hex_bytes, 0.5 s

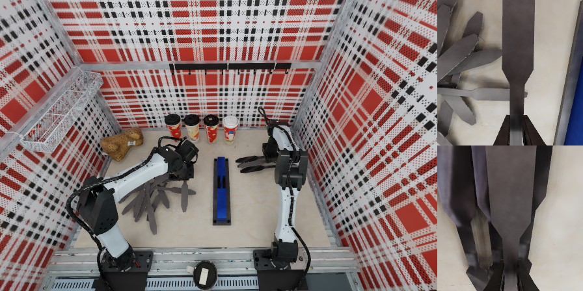R 261 828 589, -1 100 -4, 12 -4 -99, 14. L -159 749 447, 1 95 30, 100 -3 7, 14. Camera 883, 0 76 64, 100 1 0

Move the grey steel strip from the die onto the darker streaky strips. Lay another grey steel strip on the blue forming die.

8087CC8B67F57EF80DFFF7B9B417B17E57FF86FFFF
